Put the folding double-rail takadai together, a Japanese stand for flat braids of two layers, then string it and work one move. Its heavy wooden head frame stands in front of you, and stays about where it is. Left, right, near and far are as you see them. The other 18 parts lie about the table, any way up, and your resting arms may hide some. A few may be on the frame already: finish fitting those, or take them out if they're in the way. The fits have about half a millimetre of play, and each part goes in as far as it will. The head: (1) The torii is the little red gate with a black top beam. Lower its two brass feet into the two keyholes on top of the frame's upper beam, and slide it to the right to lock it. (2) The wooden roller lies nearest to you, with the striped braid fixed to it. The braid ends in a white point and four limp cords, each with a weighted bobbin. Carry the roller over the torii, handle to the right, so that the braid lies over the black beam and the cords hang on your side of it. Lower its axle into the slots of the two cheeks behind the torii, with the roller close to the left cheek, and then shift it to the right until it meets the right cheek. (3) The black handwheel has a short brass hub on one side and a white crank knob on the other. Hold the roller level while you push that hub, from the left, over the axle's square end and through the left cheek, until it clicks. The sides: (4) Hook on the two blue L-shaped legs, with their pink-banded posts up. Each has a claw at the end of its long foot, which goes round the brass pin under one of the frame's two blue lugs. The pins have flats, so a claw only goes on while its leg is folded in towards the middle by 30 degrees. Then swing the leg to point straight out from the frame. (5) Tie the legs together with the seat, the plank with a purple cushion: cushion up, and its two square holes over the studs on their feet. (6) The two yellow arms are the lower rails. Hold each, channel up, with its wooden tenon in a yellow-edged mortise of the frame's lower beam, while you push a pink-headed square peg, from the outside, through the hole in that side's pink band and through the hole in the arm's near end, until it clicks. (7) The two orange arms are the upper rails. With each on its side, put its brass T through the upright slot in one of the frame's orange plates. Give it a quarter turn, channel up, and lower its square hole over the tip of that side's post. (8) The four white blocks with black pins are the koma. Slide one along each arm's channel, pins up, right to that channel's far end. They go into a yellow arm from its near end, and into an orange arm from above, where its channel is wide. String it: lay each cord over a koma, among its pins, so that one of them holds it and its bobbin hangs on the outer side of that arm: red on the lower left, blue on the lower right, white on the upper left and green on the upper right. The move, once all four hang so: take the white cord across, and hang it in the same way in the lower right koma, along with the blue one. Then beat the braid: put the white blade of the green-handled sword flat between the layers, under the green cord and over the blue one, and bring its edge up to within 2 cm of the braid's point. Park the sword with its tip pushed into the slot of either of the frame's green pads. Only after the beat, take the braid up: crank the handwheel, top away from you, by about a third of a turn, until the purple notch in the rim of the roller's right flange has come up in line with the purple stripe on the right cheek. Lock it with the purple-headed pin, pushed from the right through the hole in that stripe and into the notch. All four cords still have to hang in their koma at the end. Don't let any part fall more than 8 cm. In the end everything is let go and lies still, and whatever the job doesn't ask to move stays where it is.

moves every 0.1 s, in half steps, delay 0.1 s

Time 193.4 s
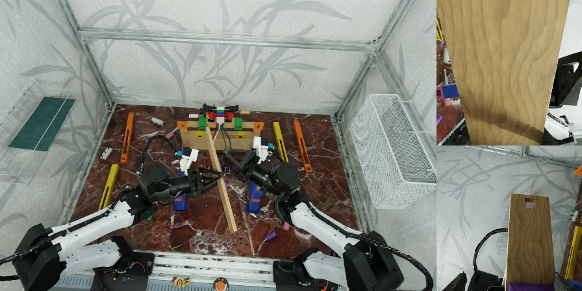C555 R505664358414485550496597522075 L503673343596507527511402484055

R496496493 L499450496514502486490
R497498497 L499450496514500486490
R499498499 L499450496514502486490
L499450496514502486490
